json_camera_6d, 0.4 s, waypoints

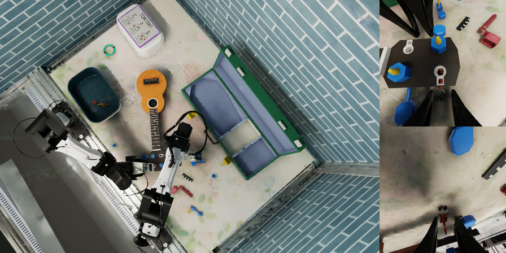R -77 134 1222, -18 27 94, -9 95 -30, 29. L -192 179 1233, 67 4 74, 5 99 -11, 33. Camera 1269, 0 -13 -99
{"right": {"position": [-0.077, 0.134, 1.222], "rotation": [0.979, 0.142, 0.148, -0.093, 0.951, -0.295], "gripper": 0.029}, "left": {"position": [-0.192, 0.179, 1.233], "rotation": [0.738, -0.111, -0.666, 0.054, 0.993, -0.105], "gripper": 0.033}}

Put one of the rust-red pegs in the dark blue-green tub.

{"right": {"position": [-0.080, 0.136, 1.244], "rotation": [0.978, 0.146, 0.150, -0.094, 0.948, -0.305], "gripper": 0.028}, "left": {"position": [-0.194, 0.177, 1.240], "rotation": [0.750, -0.103, -0.654, 0.041, 0.993, -0.110], "gripper": 0.034}}
